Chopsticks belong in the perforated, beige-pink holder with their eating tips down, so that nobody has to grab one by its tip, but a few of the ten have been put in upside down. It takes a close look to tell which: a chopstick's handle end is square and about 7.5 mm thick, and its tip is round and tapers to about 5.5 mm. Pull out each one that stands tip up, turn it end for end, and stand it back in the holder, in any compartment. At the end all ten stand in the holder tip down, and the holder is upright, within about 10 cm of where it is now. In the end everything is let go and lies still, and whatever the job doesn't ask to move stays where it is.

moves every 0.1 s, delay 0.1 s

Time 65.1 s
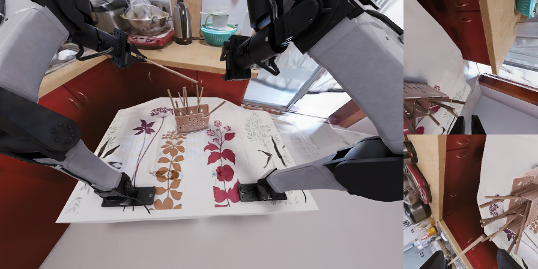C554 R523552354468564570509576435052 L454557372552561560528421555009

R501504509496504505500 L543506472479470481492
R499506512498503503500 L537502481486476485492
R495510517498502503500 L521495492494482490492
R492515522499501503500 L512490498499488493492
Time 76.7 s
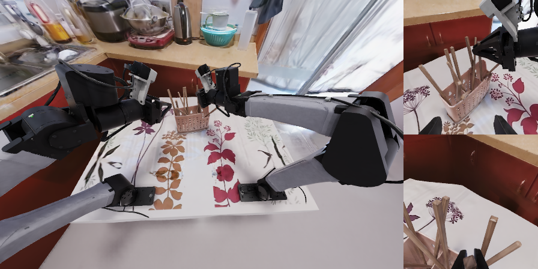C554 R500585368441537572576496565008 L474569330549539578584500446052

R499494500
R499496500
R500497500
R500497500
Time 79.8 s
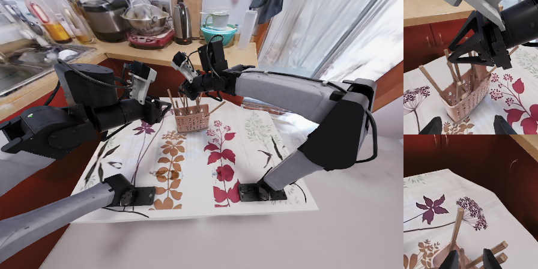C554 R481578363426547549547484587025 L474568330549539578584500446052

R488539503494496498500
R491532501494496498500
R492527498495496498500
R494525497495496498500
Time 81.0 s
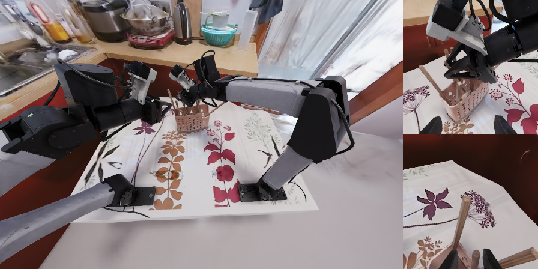C554 R478587363425550544544487589025 L474568330549539578584500446052

hold
hold
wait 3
R499499504500501500475
R497499508500500500475
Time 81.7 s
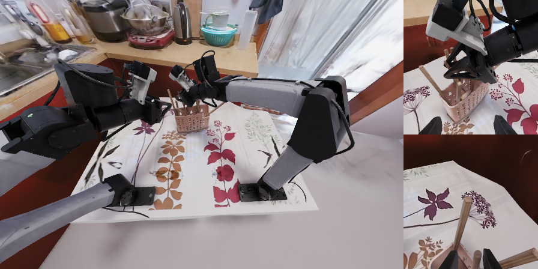C554 R478587363425550544544488589010 L474568330549539578584500446052

R497499508500500499491
R498499506500500499493 L500501500
R503484497503500502493 L500500500
R508470491505500504493
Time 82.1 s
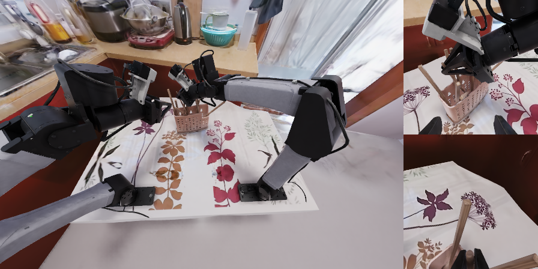C554 R477587364425550544544488589009 L474568330549539578584500446052

R512456486507500506493
R515443481510500508493
R516438478511500509493 L498493505495496490500
R516442478510500509493 L495486511489493481500
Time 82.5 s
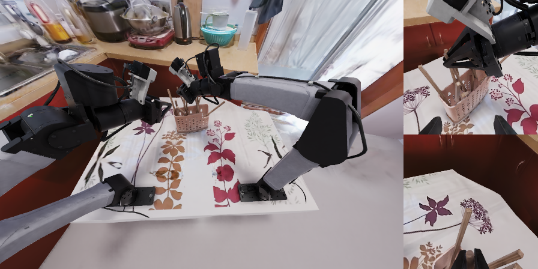C554 R480575360422542547545484588009 L474568330549539578585499447052

R514448480508501507493 L491479517484488471500
R512452481507501506493 L491478519481485466500
R508453481505501504493 L494484516479485464500
R506449482504501503493 L495487514478484462500
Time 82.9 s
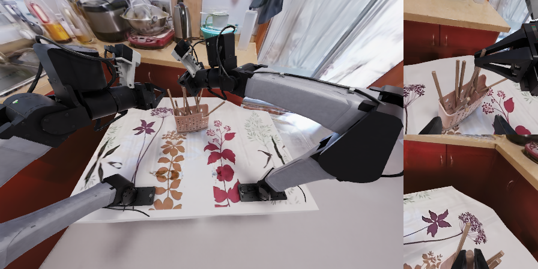C554 R483563356420534549546481587009 L469560337547535581587468463052

R506436488498504508493 L496490513477484461500
R510427495493508513493 L496492512477483461500
R527424511484515521493 L497493511477483461500
R540430526476521526493 L497493511477482461500
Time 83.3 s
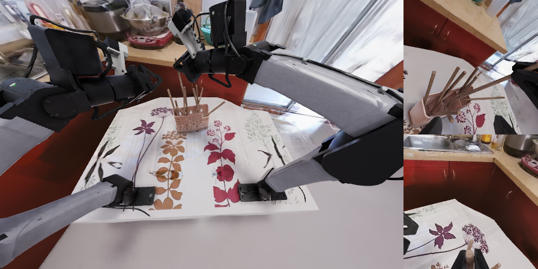C554 R485538355418523552552494585009 L467556343545535582571430491052

R555448539467526532493 L497495511477482461500
R562462546461529536493 L498497511477482461500
R562484542458529539493 L498499511478482461500
R559494537458529541493 L499499511478482461500
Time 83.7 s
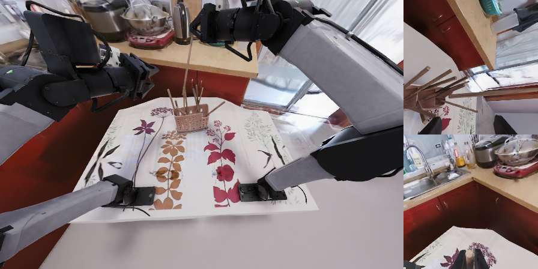C554 R504526369429516569568541561009 L465554347543535583540410518052

R556510527459529543493 L499500511480483465500
R555519520460531543493 L500499511482484468500
R549533508460534544493 L500501510485487475500
R545532499464537545493 L500503509487489480500
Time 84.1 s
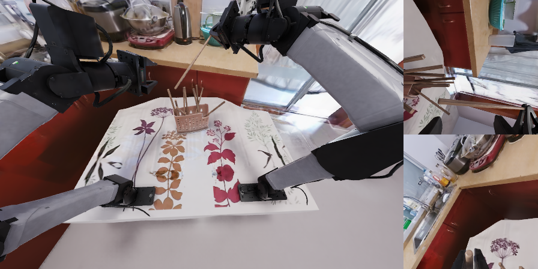C554 R517540375443527578555583511009 L466553350542536583509407535052

R533535486467537544493 L500505508491492487500
R523536480470538542493 L500505507494494492500
R509531478476532535493 L501507510496496496500
R498527477481526529493 L504508514498497498500
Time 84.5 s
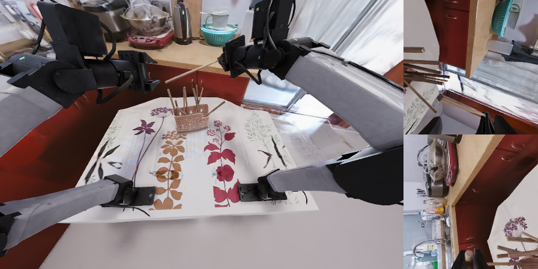C554 R521555369456539581524592469008 L466554351542537583500409541052

R499514484490519520493 L507509521
R502504490496515513493 L509508525
R507491496501511508493 L509506527502497499500
R509484499504509505493 L509503525503497499500
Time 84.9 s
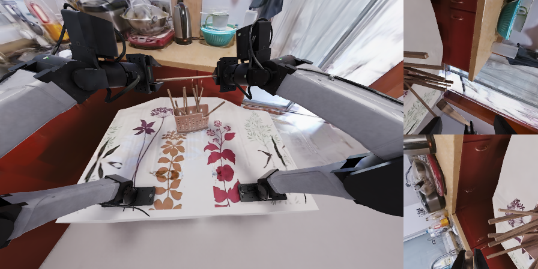C554 R518564364460545580507588454008 L468559357541541581500411545052

R510483500506507503493 L507499520504497499500
R509483499506505502493 L506496515504498499500
R508483499506504501493 L504493510504498499500
R508484498506504501493 L503493507504498499500
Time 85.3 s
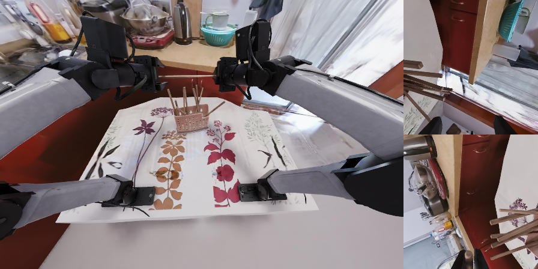C554 R518563365461544581504589454008 L470561361541541582500411545052

R507487499505504500493 L503494506503498499500
R504492500504503500493 L503495505503498499500
R501499501 L502496505503498500500
R500503501 L503496505503498500500
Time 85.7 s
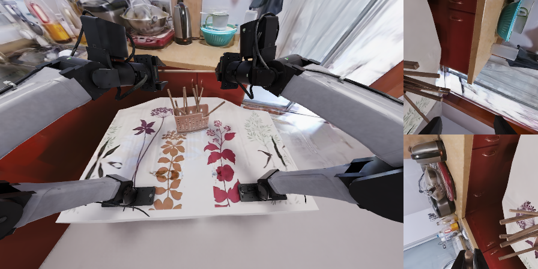C554 R520559364464539585501591459008 L470560361541539582499410544052

R500503500 L502497505
L500499504
L499499502
hold
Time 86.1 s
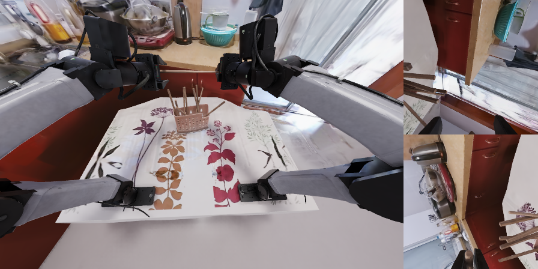C554 R520559364464539585501591459008 L470559363540538584499409542052

hold
hold
hold
L501500499499500500460
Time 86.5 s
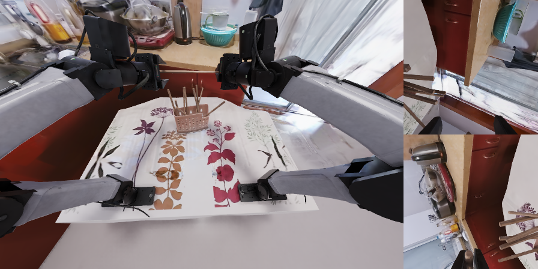C554 R520559364464539585501591458008 L470559363539538584499409542043

L501500499499500500460
L501500499499500500467
L500502499499500500487
L500502499499500500492
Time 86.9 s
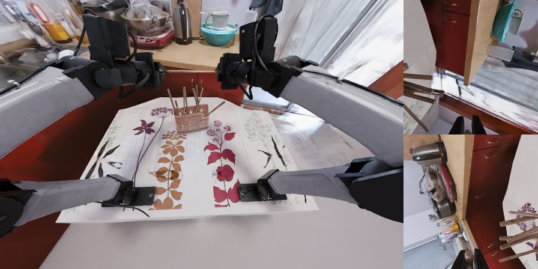C554 R520559364464539585501591459008 L470559363540537584498409541010

L500502499499500500492
L500502499499500500492
L500502499
L500502499
L500502499
L500502499
L500502499
L500502499
L500502499
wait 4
R500500500499499500540
R499500500499499500540
R505494480502497495532
R511488461506494490506
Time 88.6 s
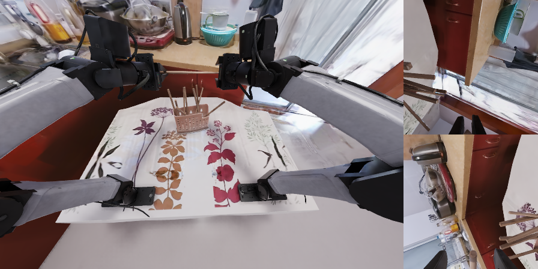C554 R520559364464539585503591459049 L471559362539539583498410543010

R510489454514486478500 L496488511511511513492
R508492459522480468500 L492478521522521526492
R504504473526476458500 L486465528530528536492
R497513481528473453500 L484457529535531540492
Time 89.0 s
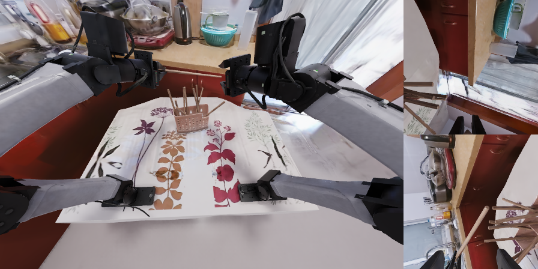C554 R523557349458535584538591481051 L466555369542536583523407528010

R493511484530471452500 L490452519538533542492
R491505483533469453500 L494454508539535543492
R490500483534467455500 L500462494538535545492
R489500484535467455500 L503469486538534545492
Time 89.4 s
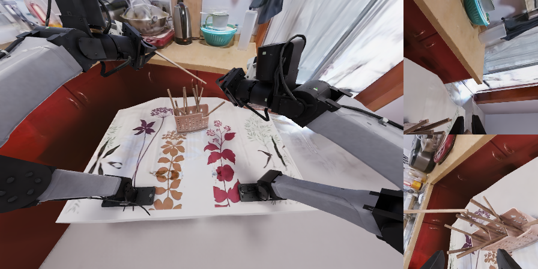C554 R522563343451537579576562518051 L462539373553525581560421485010

R487502485534468456500 L507481475538533546492
R487506485533469457500 L509490468538533546492
R485507485528473464500 L510503460536530543492
R486509486524477471500 L511507452536528540492
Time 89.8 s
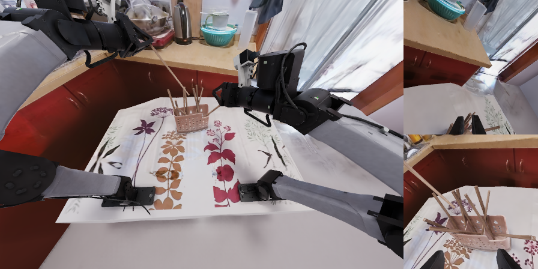C554 R519567339444539573583518553051 L464538366565526572575461446010

R488507489516484481500 L512513453531523532492
R490504492511489489500 L512522459523519524492
R492497496508493495500 L511525474514514516492
R495495498505496499500 L511524484508511510492
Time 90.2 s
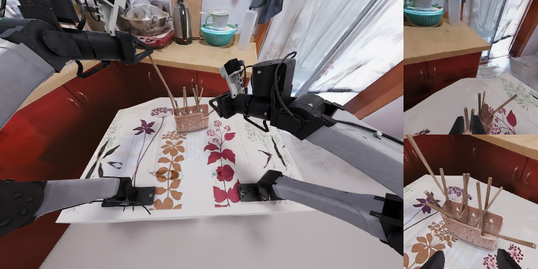C554 R517570336442542570577501563051 L465542356568527568572489432010

R497493500504498501500 L509514490505508506492
R497492500503499502500 L507505491505506503492
R497492500503499503500 L505498492505505501492
R497492500502499503500 L504498492505505501492
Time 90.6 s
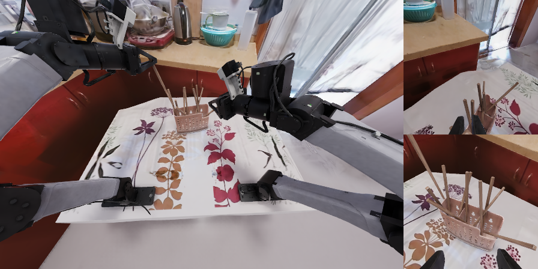C554 R517571336442542570577499564051 L467546355569529566570493429010

R497493500502499503500 L504498493505504501492
R497495500502499503500 L504499493504504501492
R498496500 L503497494504504500492
R499498500 L503497496503503500492
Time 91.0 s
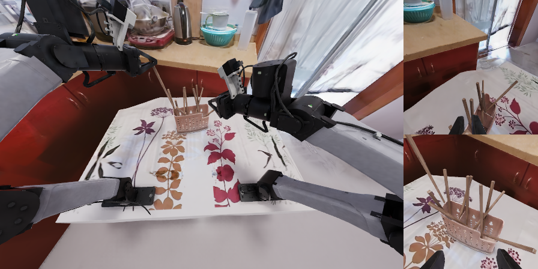C554 R517569336440539570576499565051 L468546354571528565568495427010

L502498498502502500492
hold
hold
hold
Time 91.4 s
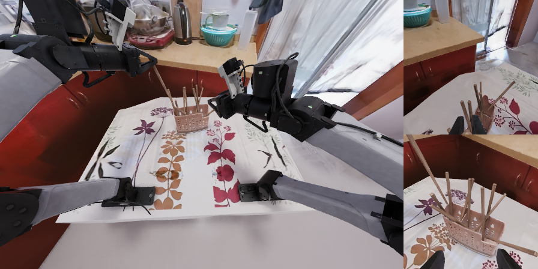C554 R516568336440538570576500565051 L468545353572527564567497426010

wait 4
L503512503502499499492
L507522506504499499492
L509534508503499499492
L508534512503497499492
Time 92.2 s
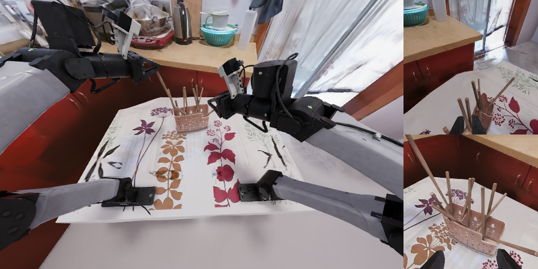C554 R516569336440538570576500565051 L471554353574527562565497424010

L505532514504496499492
L504531513505495499492
L504530514505495498492
L504530514505495498492
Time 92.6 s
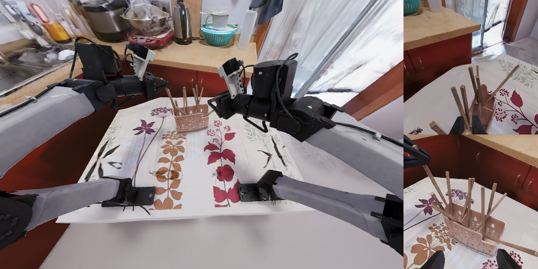C554 R516569336440538570576500565051 L474569354574528561564497423010

L504531514503495498492
L504536515501495499492
L503532515499495499492
L501528513497495499492
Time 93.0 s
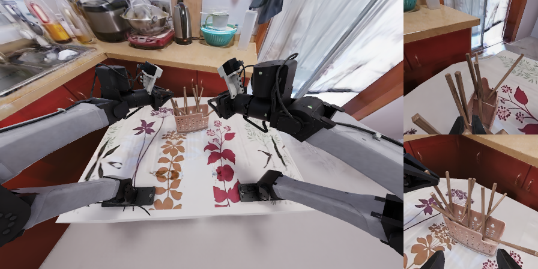C554 R516569336440538570576500565051 L476582355574527561564498423010

L499514512498495499492
L498505510499496499492
L498504510499496499492
L497505509498496499492
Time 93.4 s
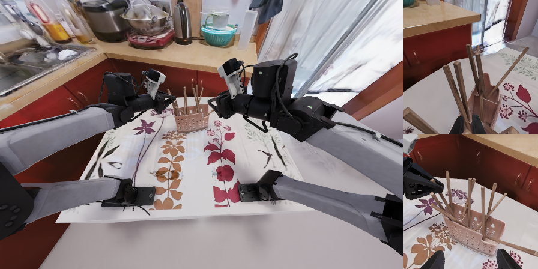C554 R516569336440538570576500565051 L477582355574526562564499423010

L497507509497496500492
L497508508496496500492
L497507507496496500492
L498503504498497500492
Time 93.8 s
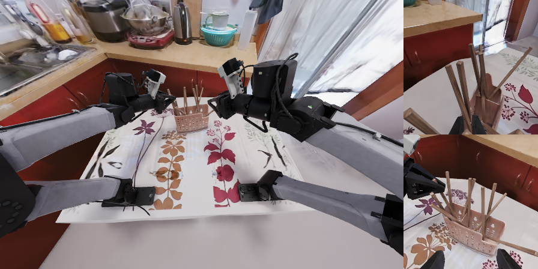C554 R516569336440538570576500565051 L476584357573527563566497425010

L499500502
hold
hold
hold
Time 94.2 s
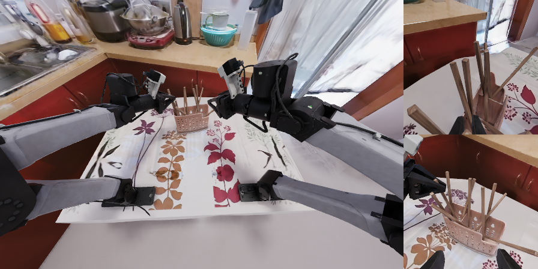C554 R516569336440538570576500565051 L476584358572527564567497426010

hold
R499499509499495502483 L501499500500500500514
R498498519499489505483 L500500500500500500512
R502499535498485507490 L494497491498502500509
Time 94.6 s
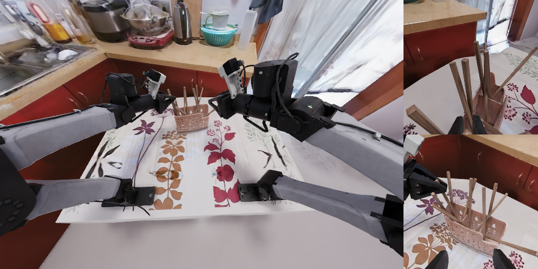C554 R518570340438539568575504566035 L476585357572527564567496426021

R502498544498481510500 L488495481496503500500
R501495547498477513500 L473486473494499501500
R499487547499474517500 L461475467495496501500
R495484544499472519500 L466471462496488504500
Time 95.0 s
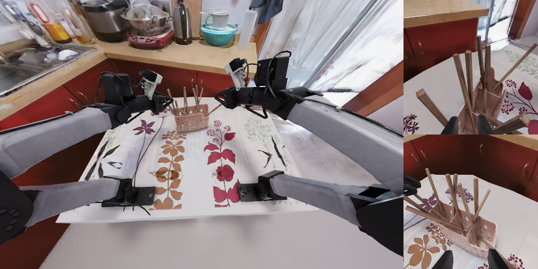C554 R523577356428540557567518572035 L469582353569531566571493430021

R492486541499471521500 L478472460495483507500
R487492539500474519500 L496478458495482508500
R484498540500478517500 L503484461494481508500
R472504528502484512500 L506492467494483506500
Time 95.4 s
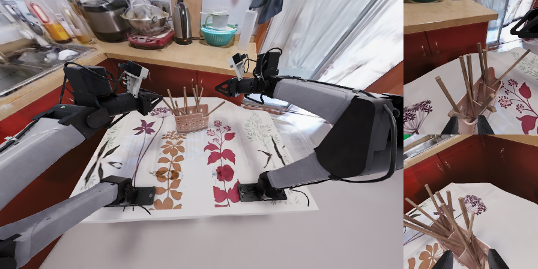C554 R521579371412529538547534581035 L469571340559533573578498438021

R464508517503490508500 L504495473494484505500
R463507507503494505500 L501495480496487504500
R463508503502495504500 L501493483498490503500
R470515505500497502500 L497491489500492501500
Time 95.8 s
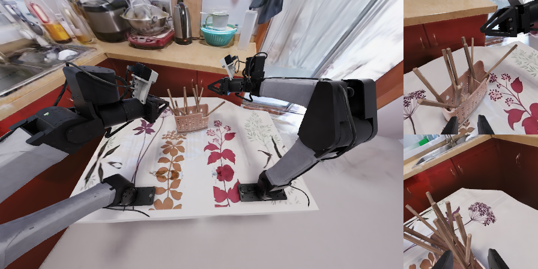C554 R510581375407521531536534587035 L476571331553540575582499443021

R476522509 L495490492501494500500
R481523508497501499500 L492490496501494500500
R484521506496501499500 L492489497502496499500
R490517506497502499500 L493488497502497499500
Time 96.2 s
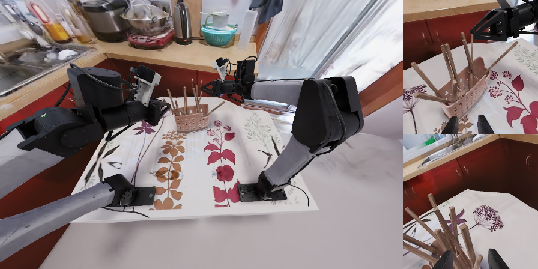C554 R505584375407521529535535587035 L476571330550541576584500445021

R494514506497502499500 L493489498502498499500
R496514506497502499500 L494489497502498499500
R497514505497501499500 L494489497502498499500
R497514505497501499500 L495490498502498499500
